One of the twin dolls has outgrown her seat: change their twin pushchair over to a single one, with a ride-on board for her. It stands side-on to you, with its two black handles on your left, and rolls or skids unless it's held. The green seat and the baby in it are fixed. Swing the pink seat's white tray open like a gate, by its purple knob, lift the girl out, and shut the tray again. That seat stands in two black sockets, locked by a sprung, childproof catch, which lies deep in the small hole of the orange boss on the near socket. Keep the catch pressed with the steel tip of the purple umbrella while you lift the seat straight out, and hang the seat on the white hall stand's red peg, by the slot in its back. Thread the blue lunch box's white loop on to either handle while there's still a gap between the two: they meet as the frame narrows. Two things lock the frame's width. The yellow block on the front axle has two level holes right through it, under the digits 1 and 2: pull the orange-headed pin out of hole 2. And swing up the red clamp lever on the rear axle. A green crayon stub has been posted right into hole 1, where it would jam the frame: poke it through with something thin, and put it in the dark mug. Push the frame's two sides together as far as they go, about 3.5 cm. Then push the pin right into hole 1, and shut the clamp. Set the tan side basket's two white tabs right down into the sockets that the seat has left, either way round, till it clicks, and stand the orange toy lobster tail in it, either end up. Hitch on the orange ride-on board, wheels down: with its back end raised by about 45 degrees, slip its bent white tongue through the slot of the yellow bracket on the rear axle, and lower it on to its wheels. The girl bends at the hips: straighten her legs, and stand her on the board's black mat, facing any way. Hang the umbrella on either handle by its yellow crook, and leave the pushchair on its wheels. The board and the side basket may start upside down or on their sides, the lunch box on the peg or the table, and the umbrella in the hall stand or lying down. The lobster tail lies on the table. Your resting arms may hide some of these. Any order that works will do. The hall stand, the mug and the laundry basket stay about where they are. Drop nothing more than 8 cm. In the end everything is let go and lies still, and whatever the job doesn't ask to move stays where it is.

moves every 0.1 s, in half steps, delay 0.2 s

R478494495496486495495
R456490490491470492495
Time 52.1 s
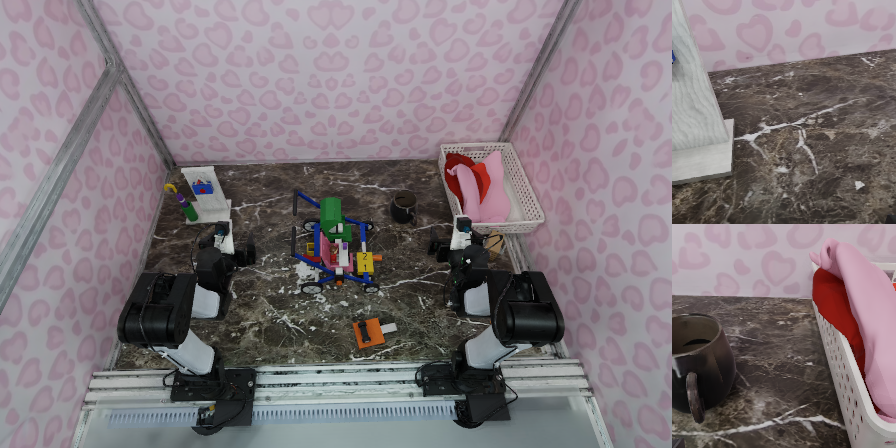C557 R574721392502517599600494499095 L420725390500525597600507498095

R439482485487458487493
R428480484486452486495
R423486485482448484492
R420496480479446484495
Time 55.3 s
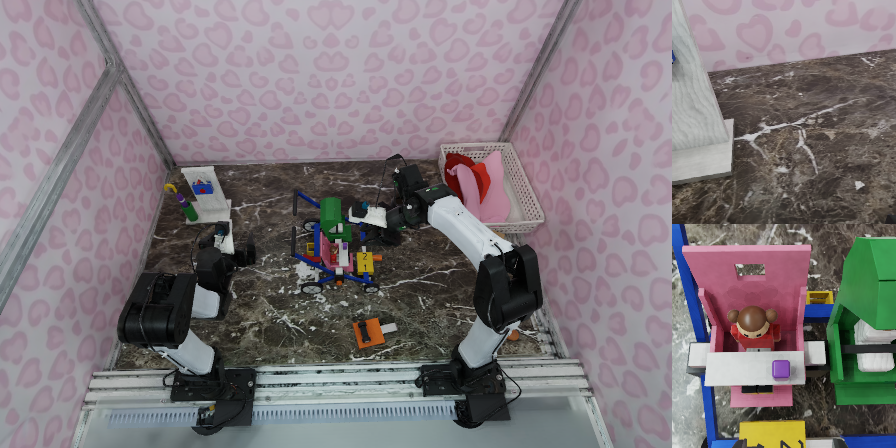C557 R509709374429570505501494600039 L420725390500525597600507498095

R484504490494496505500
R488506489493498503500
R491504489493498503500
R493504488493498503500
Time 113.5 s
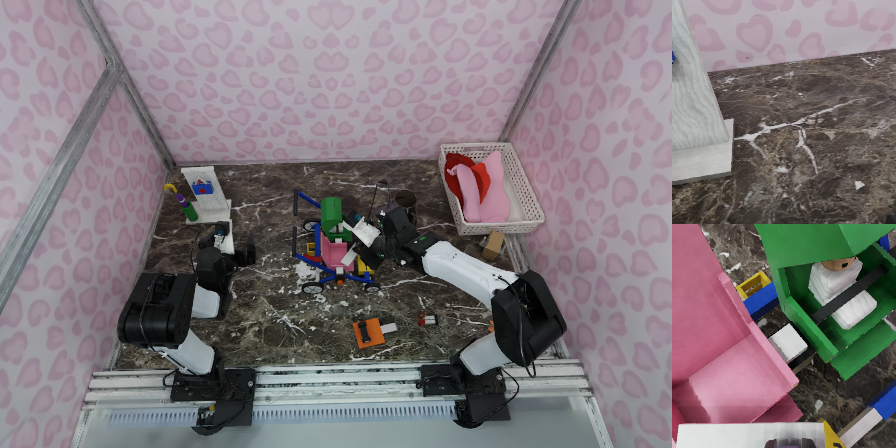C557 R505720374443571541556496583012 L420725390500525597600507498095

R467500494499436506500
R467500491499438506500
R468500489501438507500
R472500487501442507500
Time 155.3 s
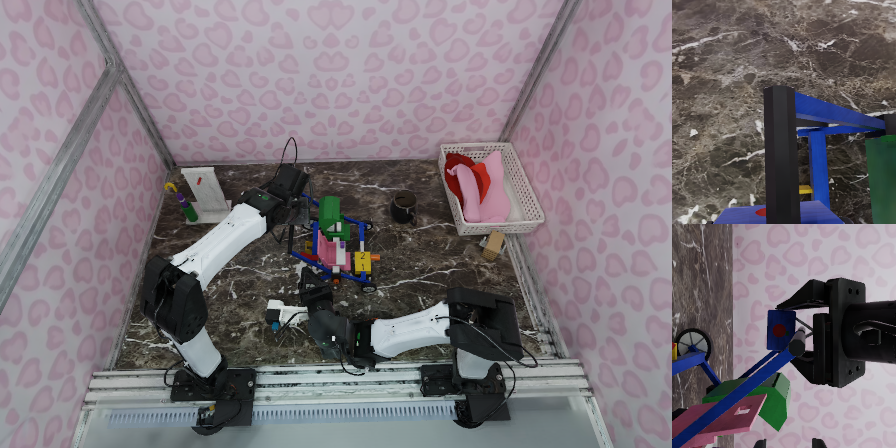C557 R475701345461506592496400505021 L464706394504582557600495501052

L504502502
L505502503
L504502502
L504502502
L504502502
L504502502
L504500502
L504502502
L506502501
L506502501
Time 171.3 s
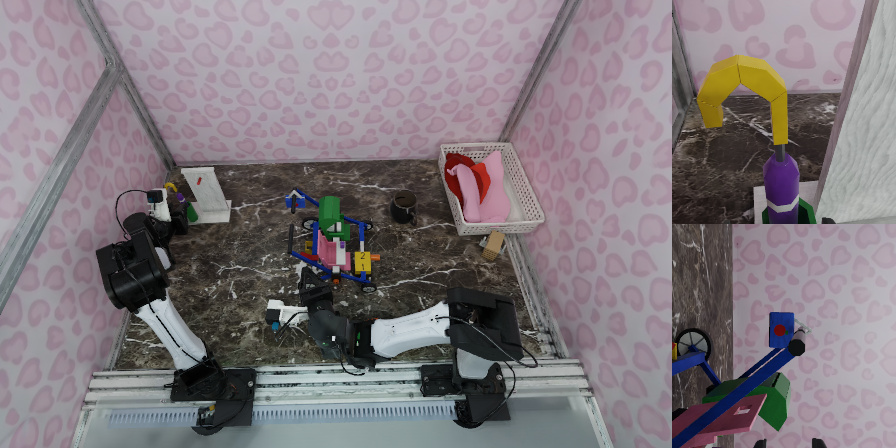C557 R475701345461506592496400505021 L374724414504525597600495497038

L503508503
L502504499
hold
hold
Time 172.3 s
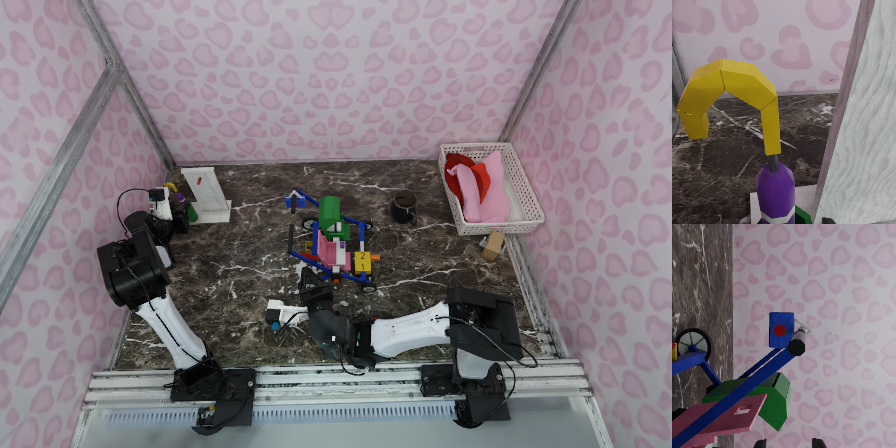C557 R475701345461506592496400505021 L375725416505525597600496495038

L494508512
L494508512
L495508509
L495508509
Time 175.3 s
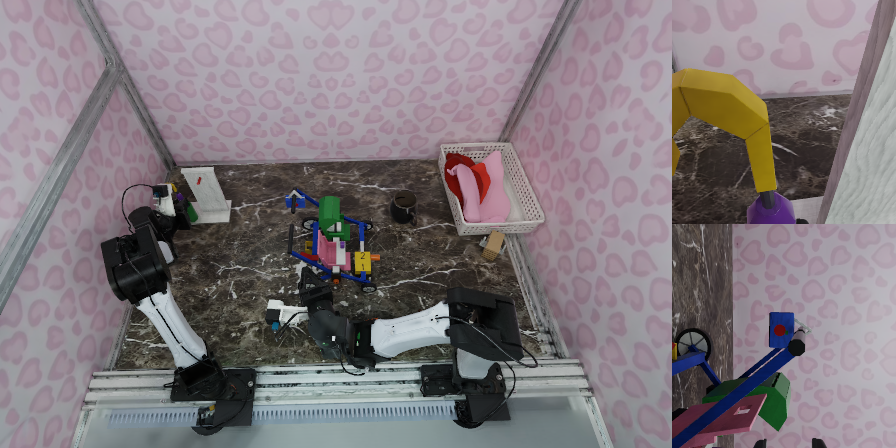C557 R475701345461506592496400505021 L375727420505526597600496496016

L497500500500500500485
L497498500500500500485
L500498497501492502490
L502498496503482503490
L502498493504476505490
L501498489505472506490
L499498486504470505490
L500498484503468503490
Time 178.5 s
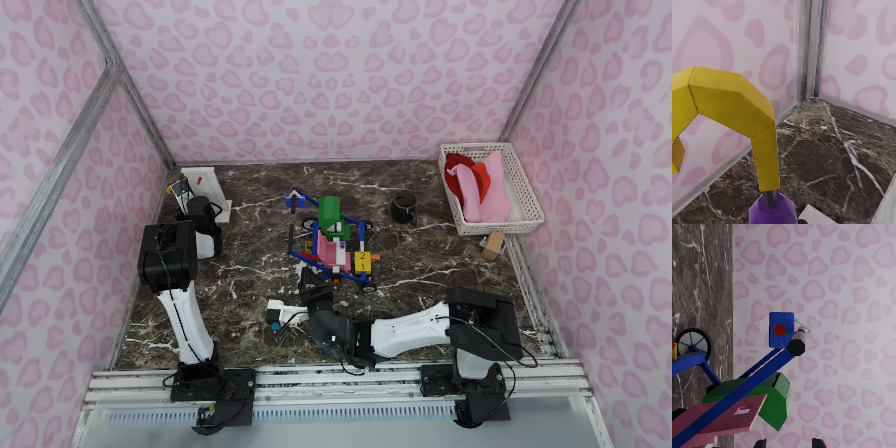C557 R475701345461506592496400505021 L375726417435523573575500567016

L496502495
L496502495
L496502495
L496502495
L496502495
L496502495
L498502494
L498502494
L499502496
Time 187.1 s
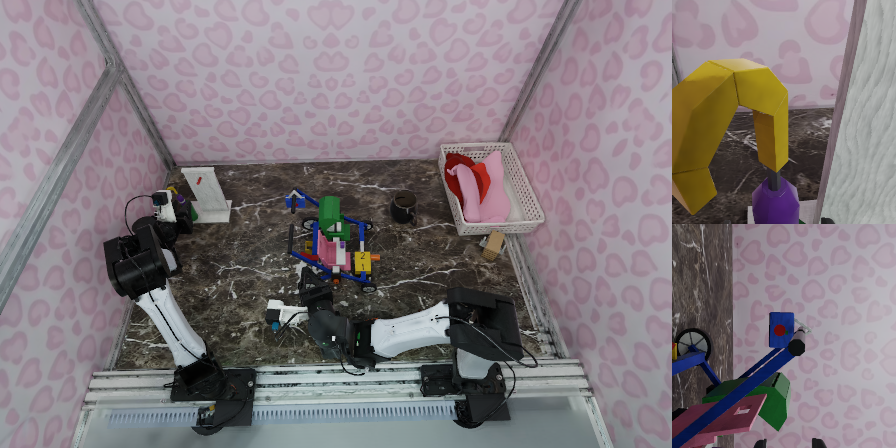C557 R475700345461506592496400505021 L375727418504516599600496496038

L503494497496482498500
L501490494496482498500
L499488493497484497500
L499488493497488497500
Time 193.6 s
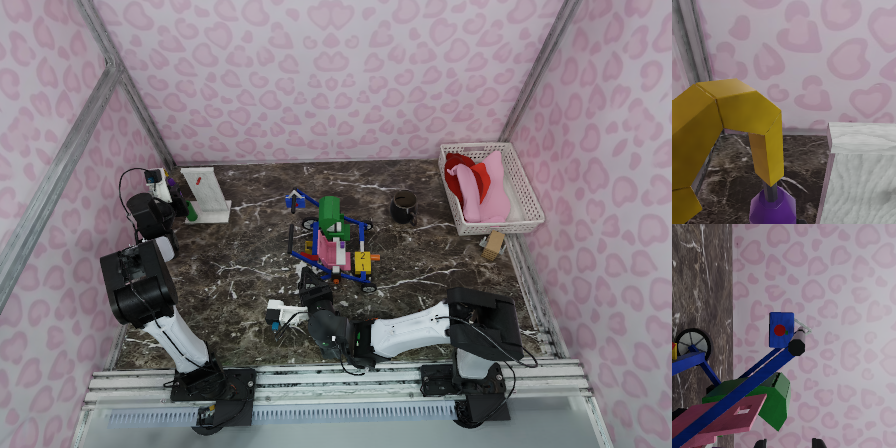C557 R475700345461506592496400505021 L376707417490523597599499511015

L498480507507502505490
L498480507507502505490
L498480507507500505490
L496480508507500505490
L495480507507500505490
L496480508507502505490
L496480508507502505490
R522518490491496502500 L511474491508506509490
R545534479484490503500 L524468476508510514490
R557544472478488502500 L535468467510512515490
R559550468474484503500 L552484463512520521490
R558558466471482505500 L565500469513524526490
R556564468471484503500 L567512472513526528490
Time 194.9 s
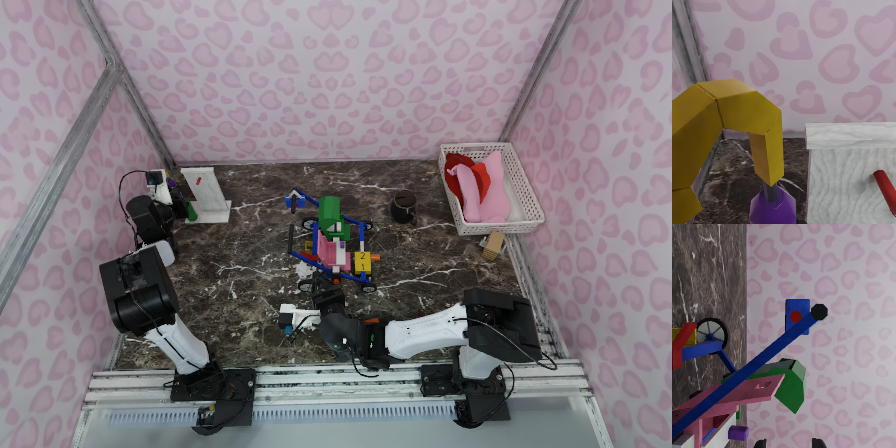C557 R482704343459511590497401511021 L379703413491520598600503509015

R557568469470484501500 L570510472515530531490
R557568469467486501500 L573500469519532533490
R556564473469488499500 L567492472521528532490
R554562477470490498500 L573492469522530534490
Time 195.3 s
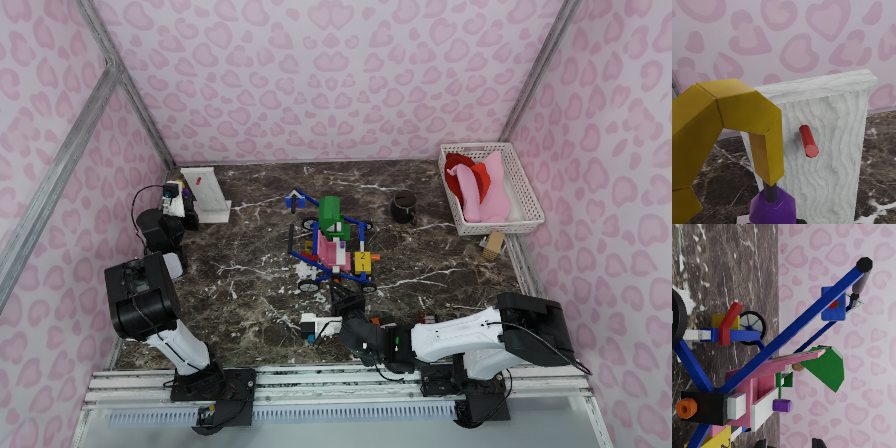C557 R492711339452521585499403523021 L389708408501517598599513497015

R553564480472490497500 L579492467522532536490
R546558484476492496500 L566494470519528531490
R541552487478494495500 L570496469521530532490
R535546490479496496500 L573500467520532535490
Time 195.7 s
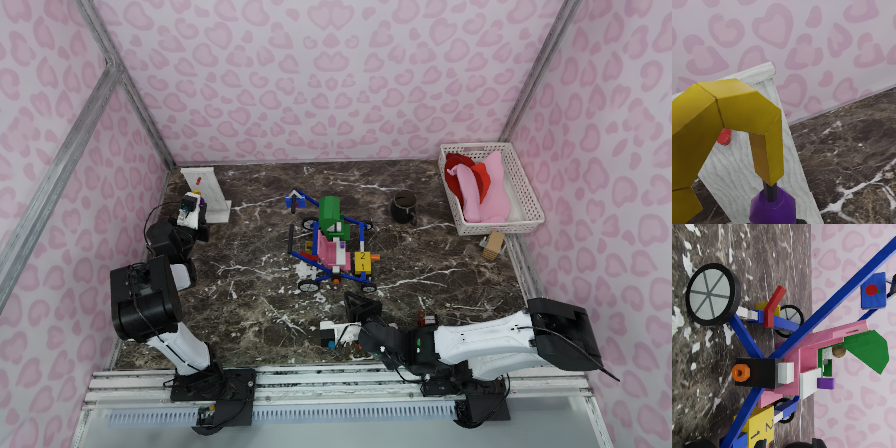C557 R500717335447530579499406535021 L401709403512512598595527485015

R531540491483496495500 L567504469517528530490
R527536491486498496500 L572506465517530530490
R521530494488498494500 L575506463519530533490
R516526495491498495500 L565506466518528529490
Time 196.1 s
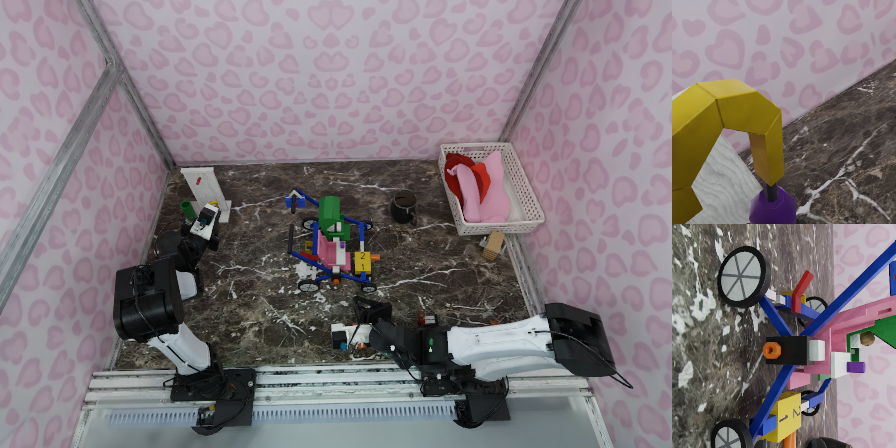C557 R505721334445536576499409542021 L412710399525509597588540474015

R513522497493498495500 L569508465518528529490
R510520497495500497500 L572508462518530532490
R509518498 L565512466514526527490
R507514499 L570516462515528529490
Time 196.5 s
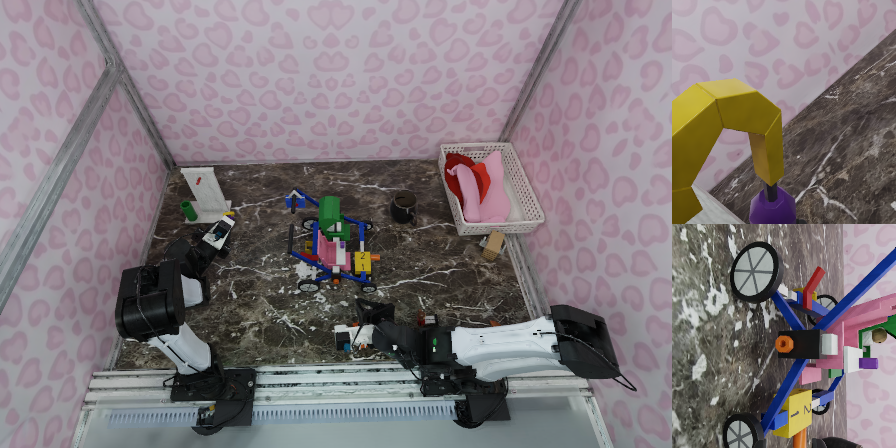C557 R506723333445539574498411545021 L422711393536506593578553466015

R507514499 L571514461517528530490
R507514499 L564514464514526527490
R507514499 L565516463515528529490
R507514499 L568518460517528530490
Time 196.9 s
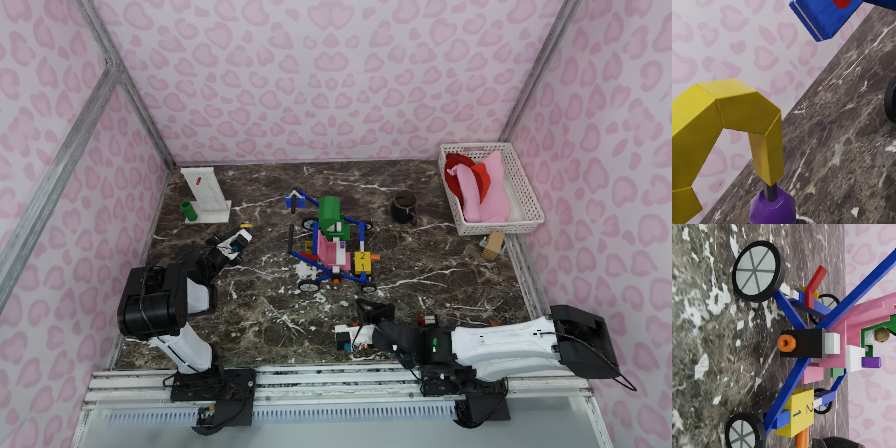C557 R506723333445539574498411546021 L434714388548507588565564459015

R507514499 L560518462514524527490
R507512499 L567520459513528528490
R504508499 L567520459514528530490
R502504499 L558524464510524525490
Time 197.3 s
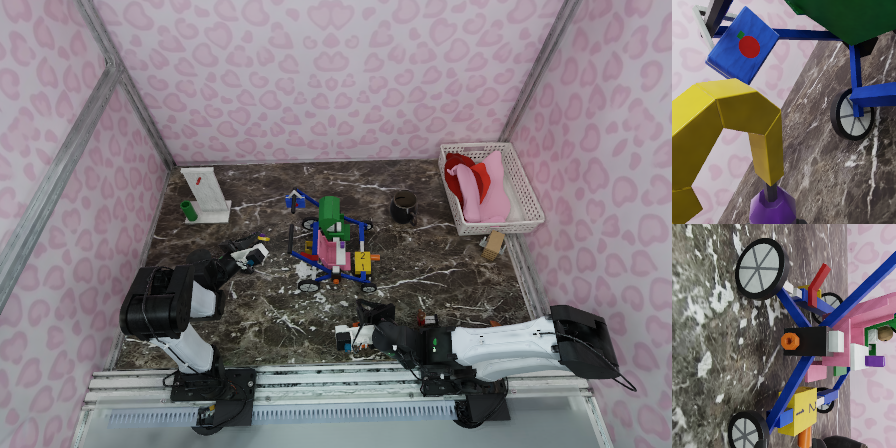C557 R507724333446540574498411546021 L446715382559508580548576457015

L563536460507526528490
L564540459505526529490
L558536464506522526490
L560536462504524527490
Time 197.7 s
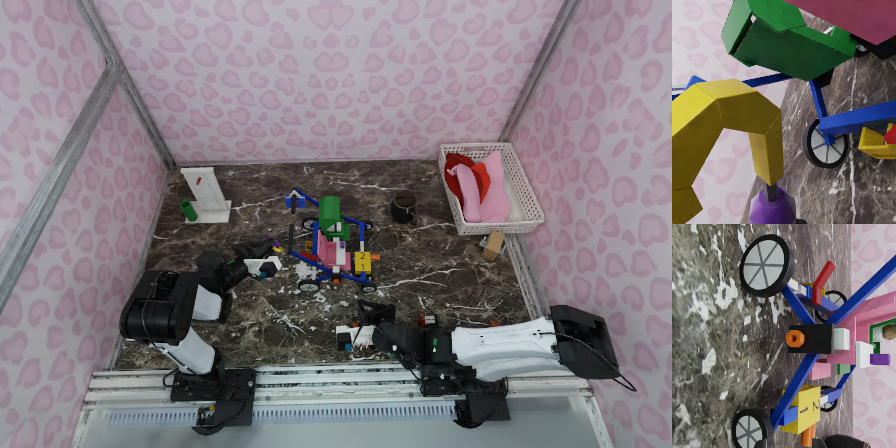C557 R507725333446541574497412547021 L458717376569510572531585457015

L560542462505522529490
L550538467504520527490
L554540465505520529490
L558540464507522531490
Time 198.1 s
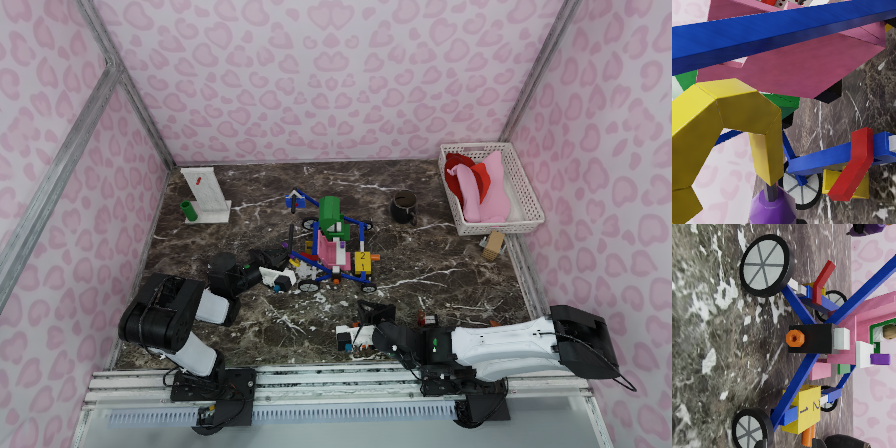C557 R507725333446541574497412547021 L468719370576515563517590459015

L550534470506518526490
L552534466509520527490
L552532463511522527490
L543526468510520525490
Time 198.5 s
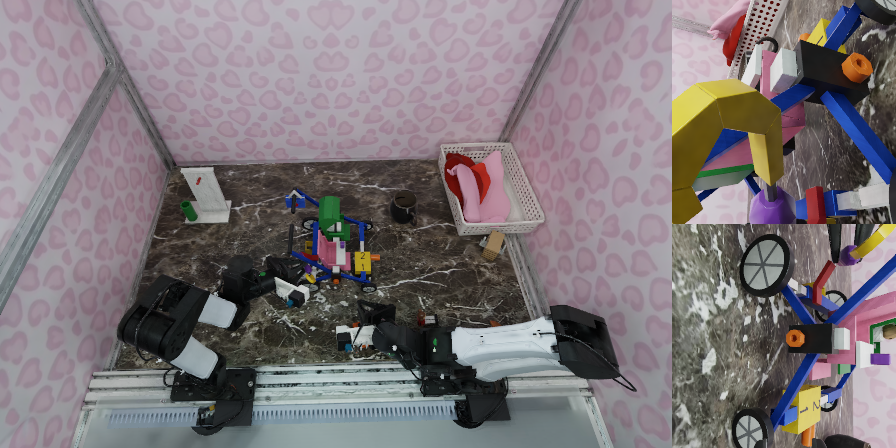C557 R507725333446541574497412547021 L478723363581522554500593462015

L549532450509526524490
L543532445512524524490
L536528453512522521490
L534528440513524520490
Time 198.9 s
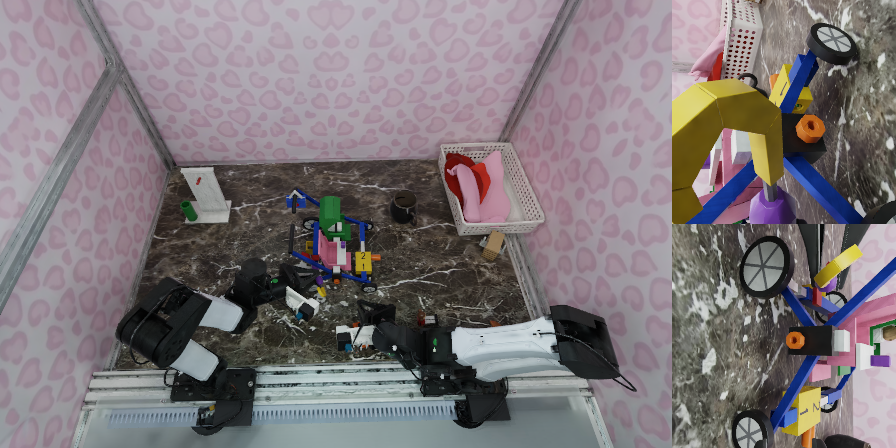C557 R507725333446541574497412547021 L487725355585527546486594470015

L527530435515524519490
L521530434514522517490
L520532432514522517490
L515530439513520516490
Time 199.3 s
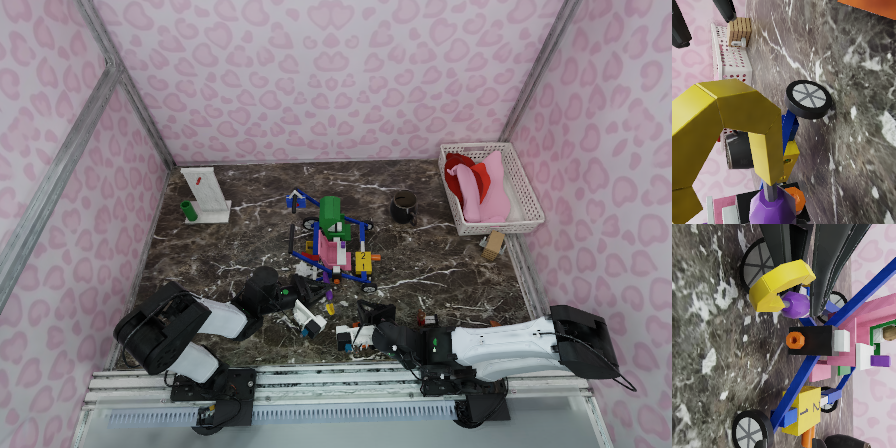C557 R507725333446541574497412547021 L495727343589531535474595483015

L512528444511518514490
L507530451507516512490
L503530456502514512490
L503532459500514510490
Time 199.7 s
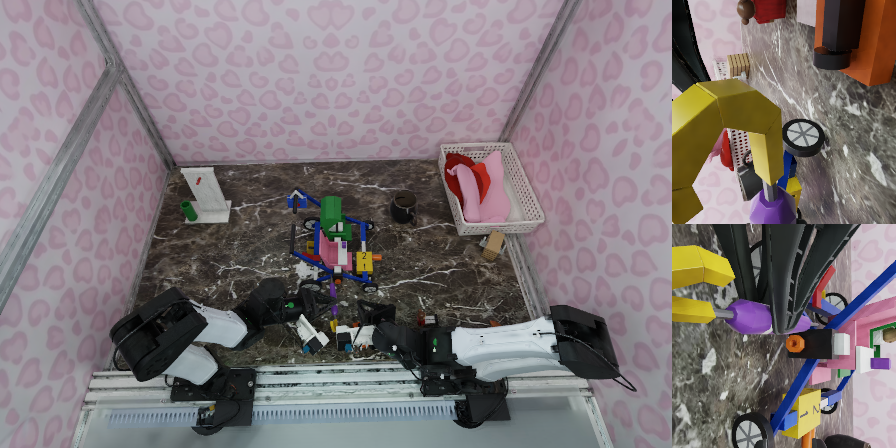C557 R507725333446541574497412547021 L498728336590531531469595494015

L504526466500512510490
L503522472501510507490
L501520476501508507490
L499518483501504507490
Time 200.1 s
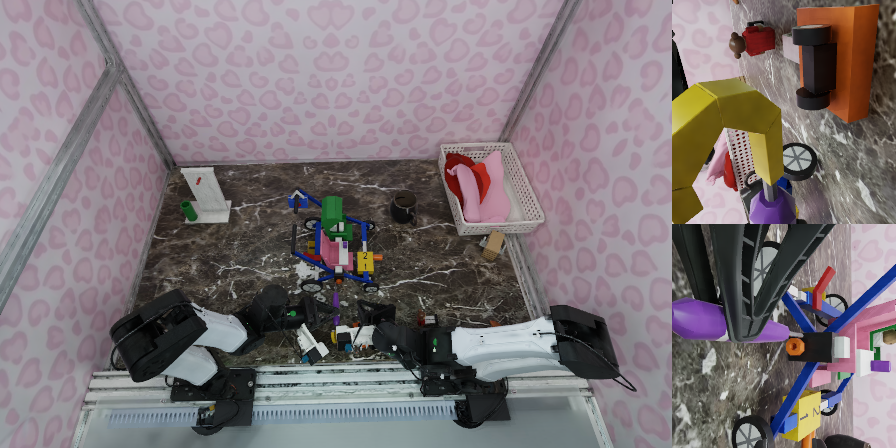C557 R507725333446541574497412547021 L499730330591533525466594499015

L499518483501504507490
L499518483501504507490
L497520484499504506490
L496520488498504507490
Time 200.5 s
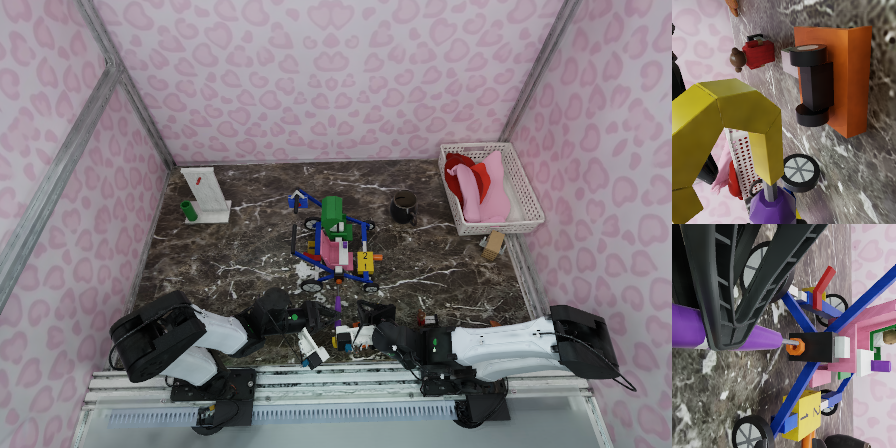C557 R507725333446541574497412547021 L500730328591533523465594502015

L494518492497502505490
L495516494
L495516494
L495516494
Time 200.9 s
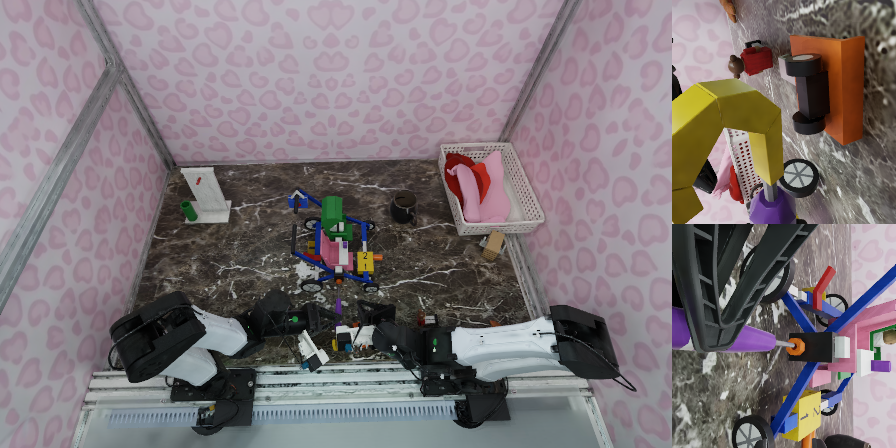C557 R507725333446541574497412547021 L500731327591534523464593503015

L495516494
L495516494
L495516494
L496514495
L497512497
L497510497
L497510497
L497510497
L497510497
L499510498
L500510497
L500506497
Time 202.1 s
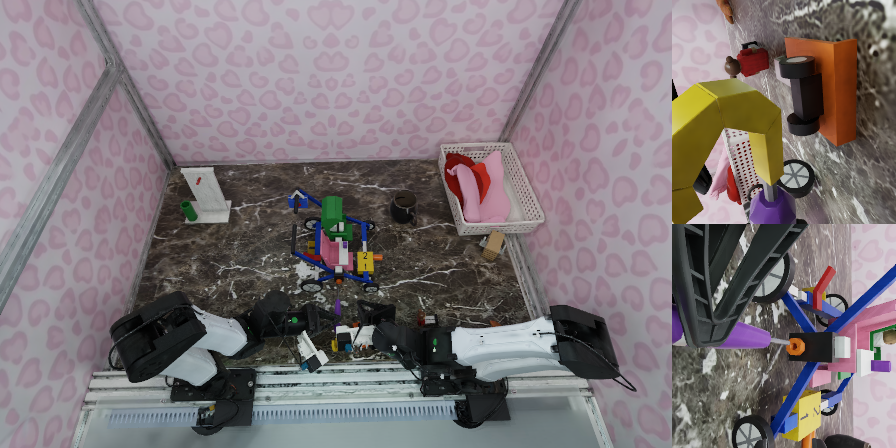C557 R507725333446541574497412547021 L500732326591535522464593503015

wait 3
L503502503
L503502507
L504502512499500498490
L508494519
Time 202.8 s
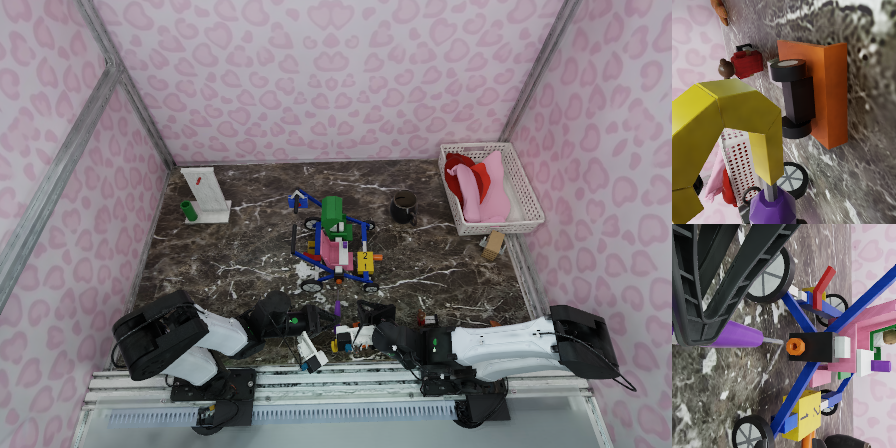C557 R507725333446541574497412547021 L500734326590537521462592501015

L510488522501498494490
L513480523504498492490
L515480522502498490490
L513480520502498490490
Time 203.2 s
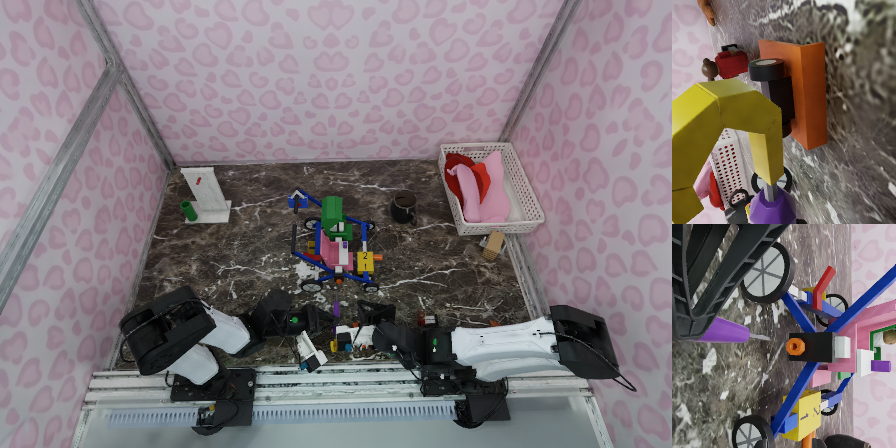C557 R507725333446541574497412547021 L499736327590539521460592499015

L512478518504498492490
L513476516505498491490
L513476516504498492490
L511478514504498492490
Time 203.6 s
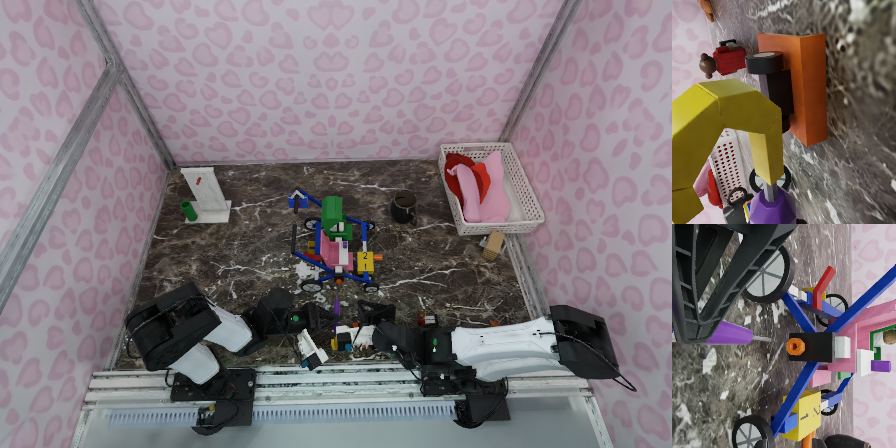C557 R507725333446541574497412547021 L499736328590539522460592499015

L510480512504498492490
L510480512502498493490
L510480512502498493490
L510482512502498493490
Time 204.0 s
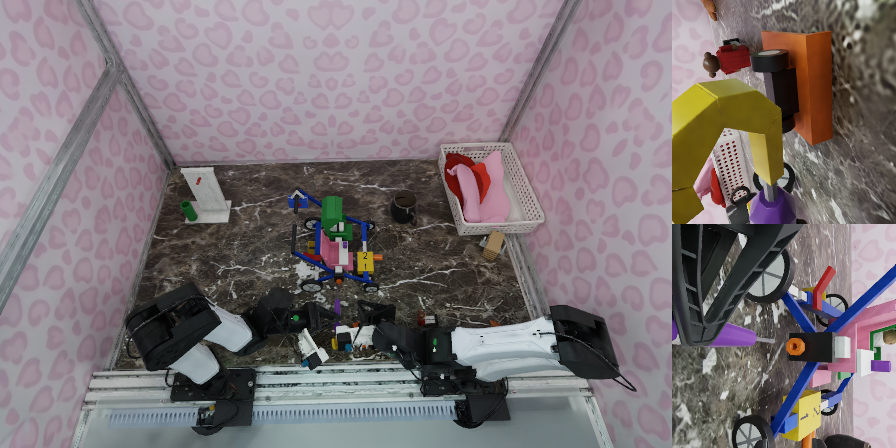C557 R507725333446541574497412547021 L500736328590538522461592499015

L510482512502498493490
L510482512502498493490
L510482512502498493490
L510482512502498493490
L509484511502498493490
L505488506
L503494503
L501496502
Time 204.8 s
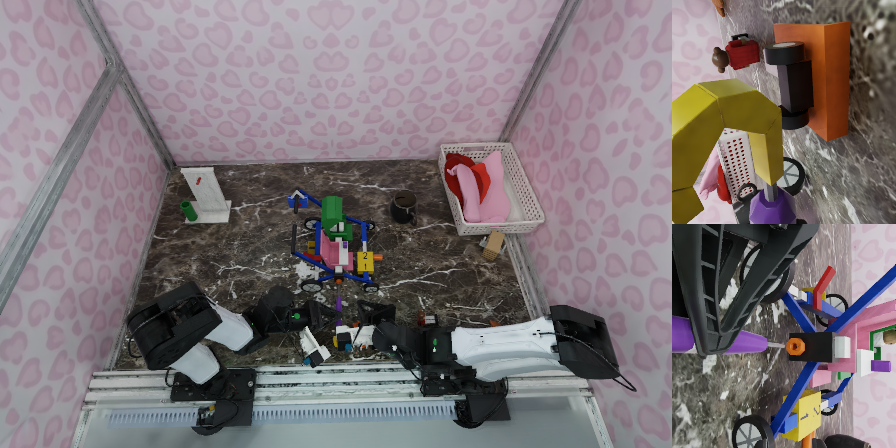C557 R507725333446541574497412547021 L501734330591536523463593500015

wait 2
L499498506
L499498508
L500498510
L502498506
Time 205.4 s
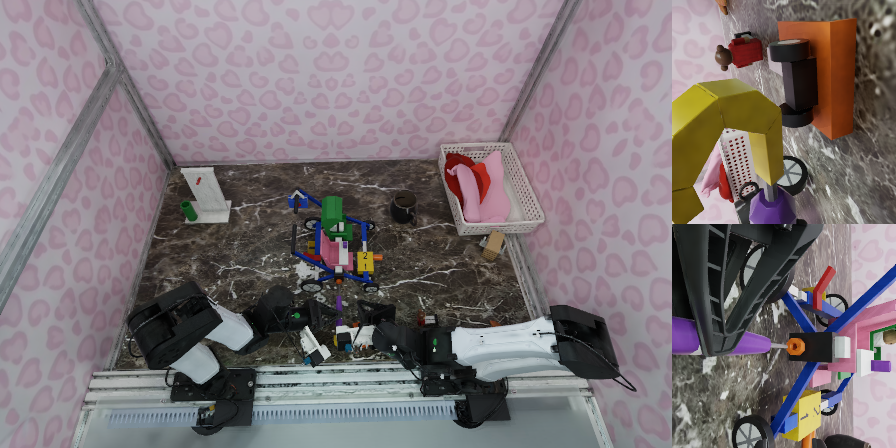C557 R507725333446541574497412547021 L501733330591535523464593500015

hold
hold
hold
hold
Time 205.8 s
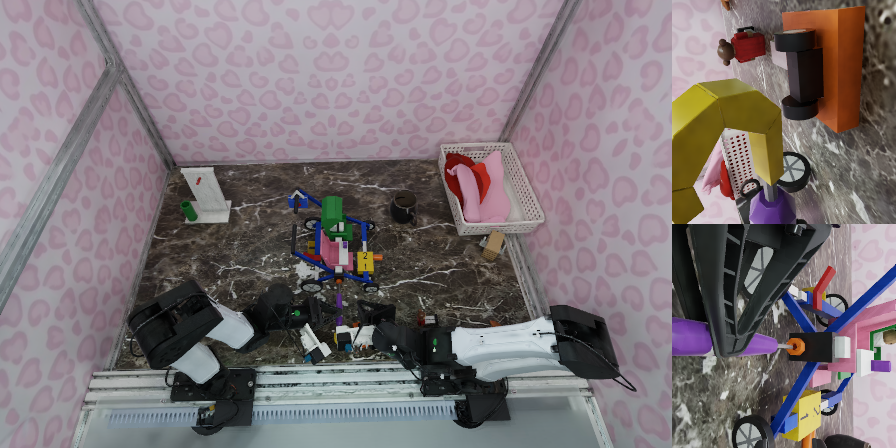C557 R507725333446541574497412547021 L501733331591534524465594500015

L500502503
L499502506
L498504507
L498504510
L499504511
L499504511
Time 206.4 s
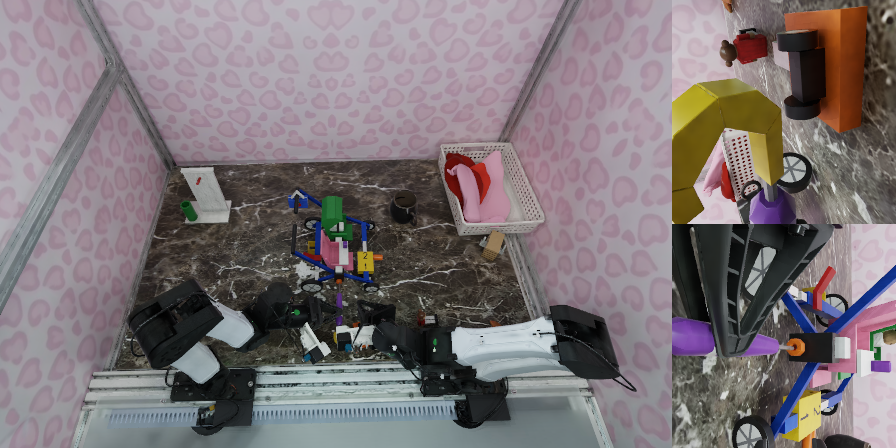C557 R507725333446541574497412547021 L501733331591534522465594500015

L499504511
L496504511503496503490
L496504511503496503490
L496506511501496504490
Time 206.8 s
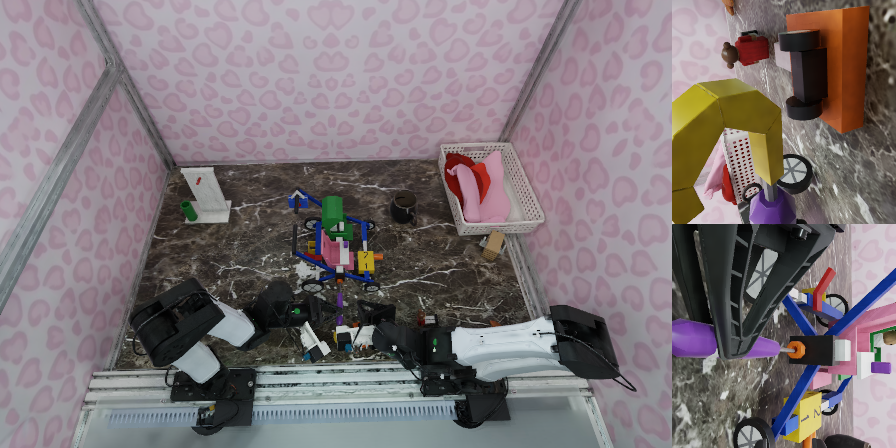C557 R507725333446541574497412547021 L501732332592534521466594500015

L498506507501496504490
L498508504
L497508503
L497508503
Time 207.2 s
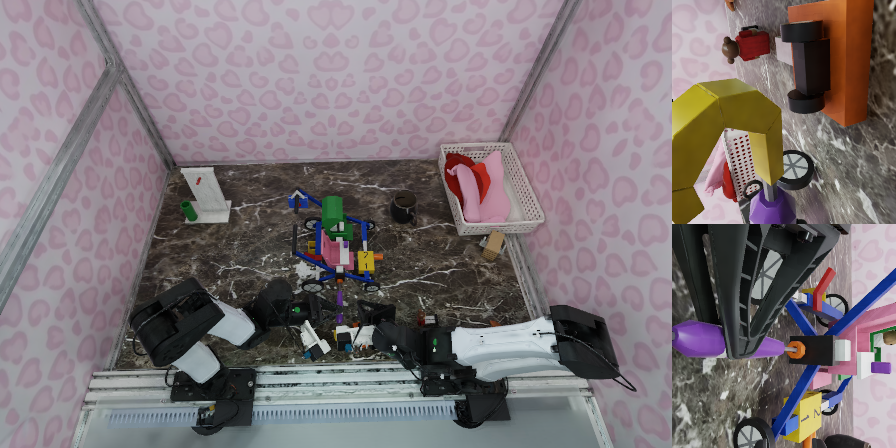C557 R507725333446541574497412547021 L501732333592533522466594500015

L497508503
L497508503
L497508503
L497506503
L498506501
L498506501
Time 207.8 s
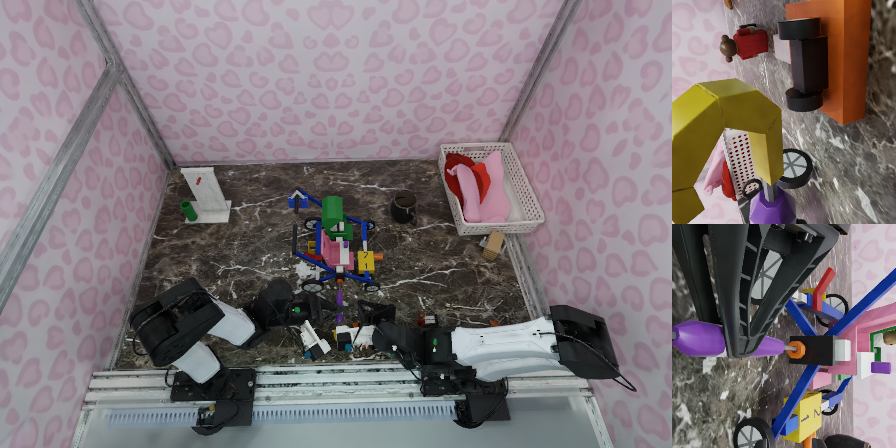C557 R507725333446541574497412547021 L501732333591534522465594500015

L497504500
L497504500
L497504500
L497504500
L497504500
L498504501
L497504500
L497504500
L496504501
L497504503
L497504500
L499504498
L497504500
R491492508496512508500 L497504500
R483482514493526516500 L497504500
R474470521489538524500 L497504500
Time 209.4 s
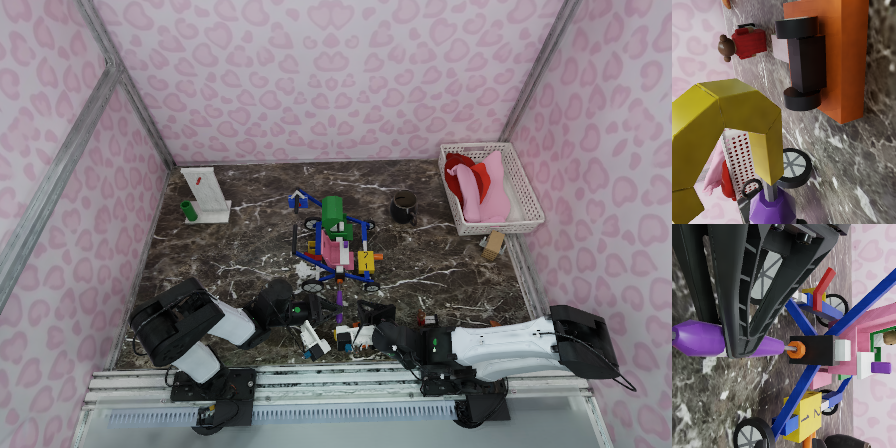C557 R508725333447541574497412547021 L501733333591534523465594501015

R465452523488544536500 L497504500
R468450524487546538500 L497504500
R473458524487548538500 L497504500
R478462523486548537500 L497504500
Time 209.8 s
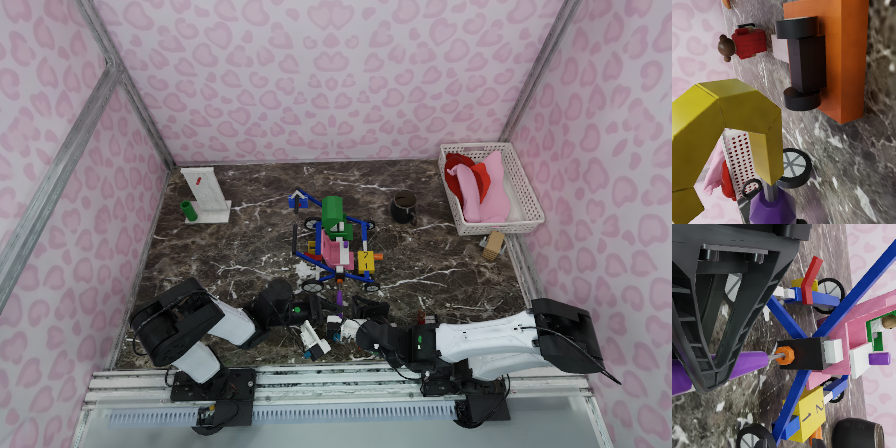C557 R503722336455541580513415551021 L501733333591534523465594501015

R479464522486548534500 L497504500
R479464522486548534500 L499504498
R482466522485550533500 L497504500
R485470523487550531500 L497504500
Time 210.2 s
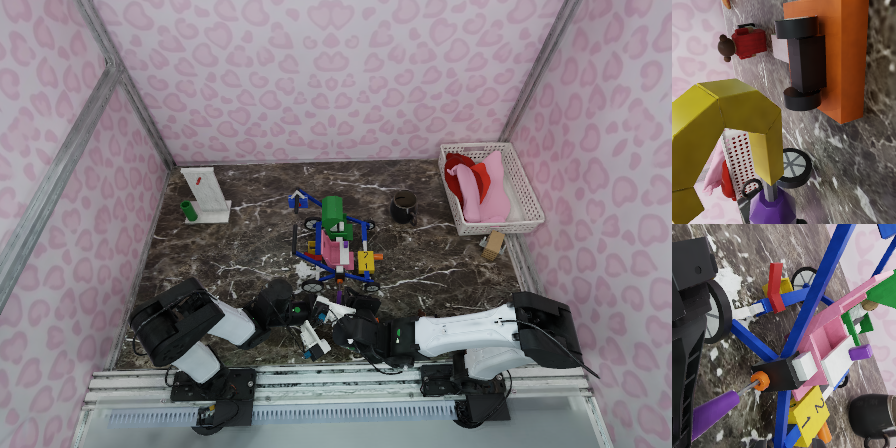C557 R497716341468540586541424551021 L501733333591534523465594501015

R488470523487550531500 L497504500
R492472525487550528500 L499504498
R496474527487552528500 L499504498
R494474525486552527500 L497504500
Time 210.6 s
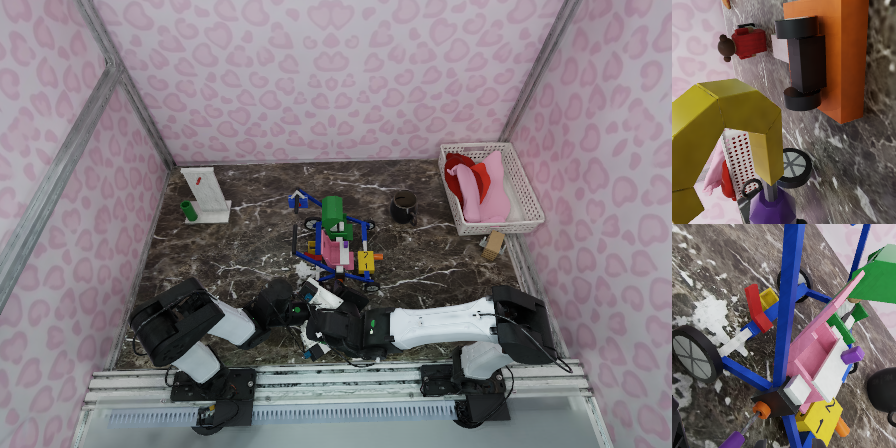C557 R492711343479543588561435546021 L501733333591534523465594501015

R496474524487552526500 L496504501
R498474522486550524500 L497504500
R501476520486550524500 L497504500
R501478520485548523500 L497504500
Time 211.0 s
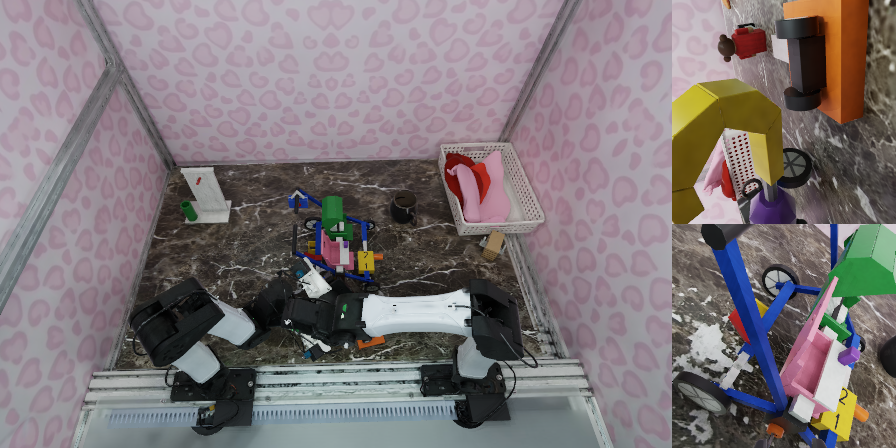C557 R487706348493548588580450534021 L501733333591534523465594501015

R498482517485548523500 L497504500
R501488514482546519500 L497504500
R504490515481544518500 L497504500
R514502514485532510500 L497504500
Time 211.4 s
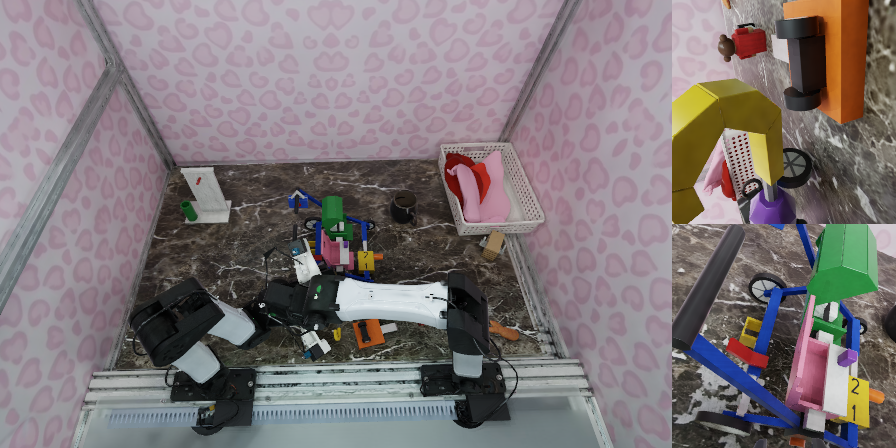C557 R483701352504553585593466516021 L501733333591534523465594501015

R520510512490522503500 L499504498
R523518510492512496500 L499504498
R514518512493508495500 L497504500
R509516511493506495500 L497504500
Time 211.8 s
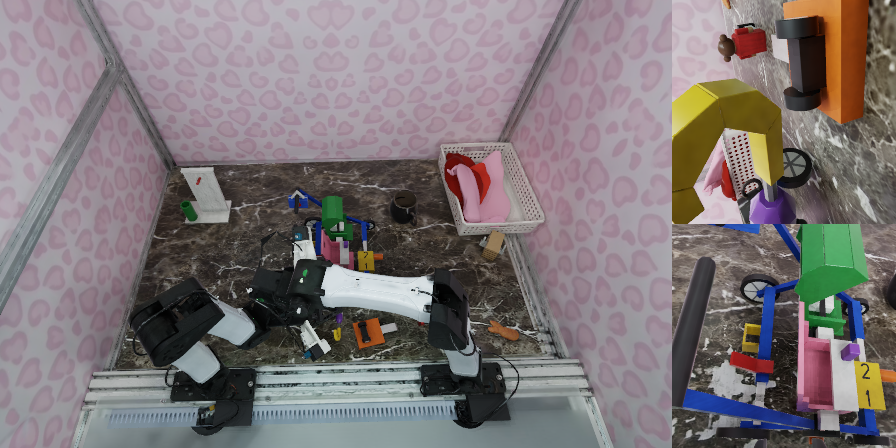C557 R482700355512558581597476503021 L501733333591534523465594501015

R509516511496504495500 L497504500
R506514511496502495500 L497504500
R505510506 L496504501
R507510505498500494500 L497504500
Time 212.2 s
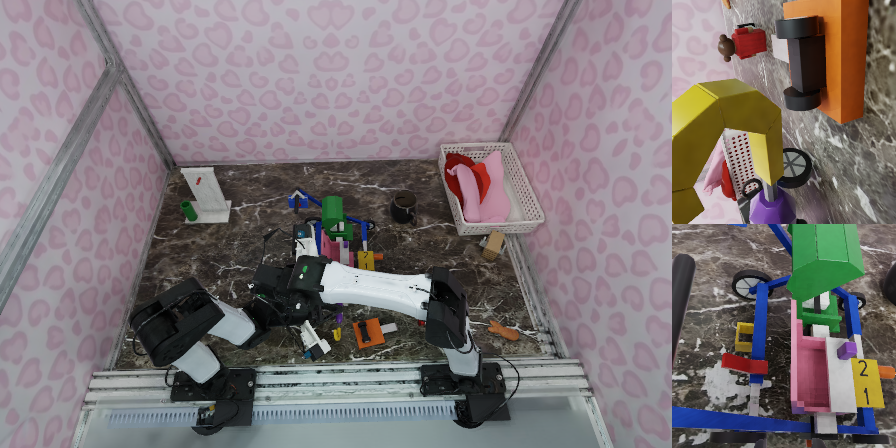C557 R483701357514559579597476501021 L501733333591534523465594501015

R507510502497500493500 L497504500
R508510501497500493500 L497504500
R508510501497500493500 L497504500
R508510501498500491500 L497504500
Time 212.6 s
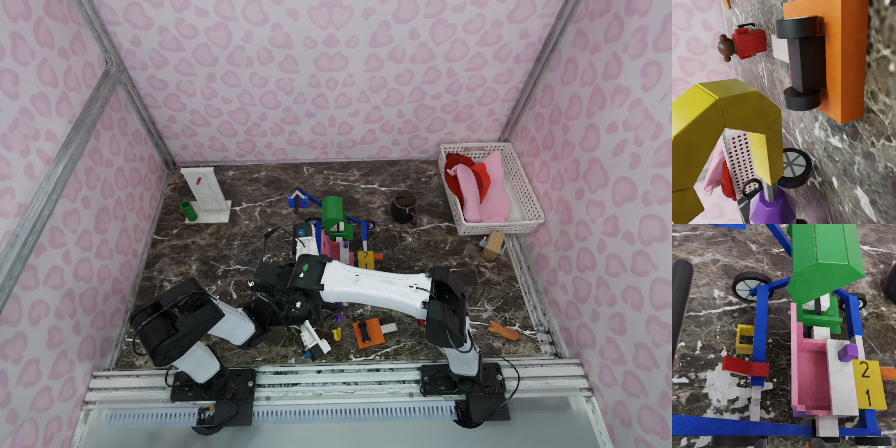C557 R483701358514559579597477500021 L501733333591534523465594501015

R508510501498500491500 L497504500
R508510501498500491500 L497504500
R508510501498500491500 L497504500
R508510501498500491500 L497504500
R508510501497500493500 L497504500
R506508501498500494500 L497504500
R506506501 L497504500
R504504499 L497504500
R504504499 L497504500
R504504499 L497504500
R504504499 L497504500
R504504499 L497504500
R504504499 L497504500
R503504500 L497504500
L497504500
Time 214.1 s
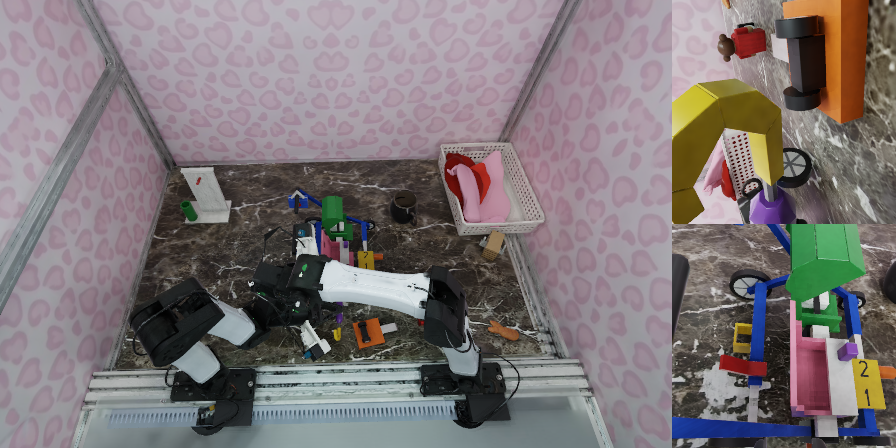C557 R484702358515560579597476500021 L501733333591534523465594501015

L497504500
L497504500
L497504500
L499504498
R502506506 L499504498
R503510510 L499504498
R503512516 L497504500
R498504514 L497504500
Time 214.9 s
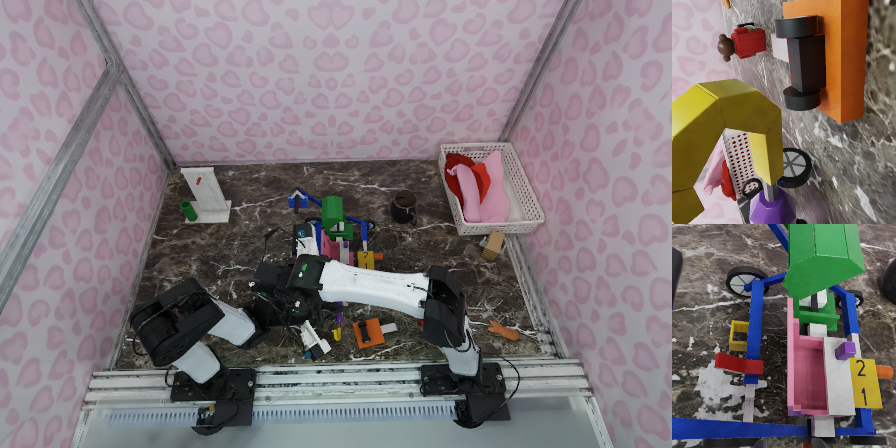C557 R485703358516560578596474500021 L501733333591534523465594501015

R493502513 L497504500
R492502512501498504500 L499504498
R493500511 L499504498
R495500509 L499504498
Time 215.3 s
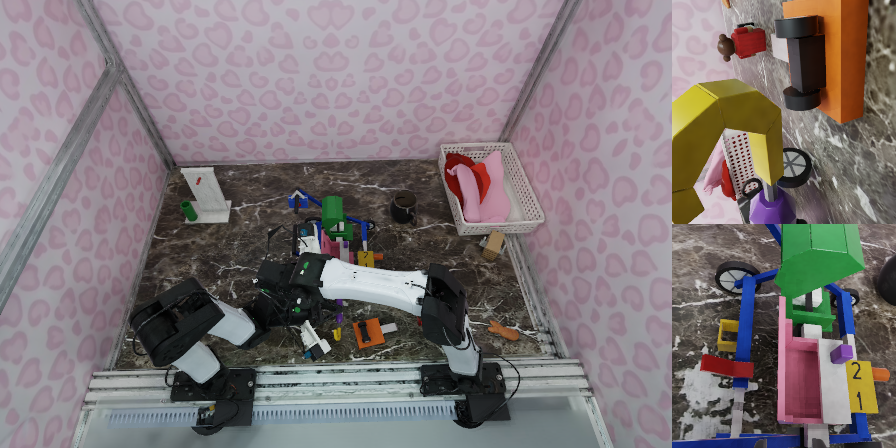C557 R486706360518560578596471500021 L501733333591534523465594501015

R495500509 L499504498
R494498505 L499504498
R493492503502500506500 L497504500
R491492502502500506500 L497504500
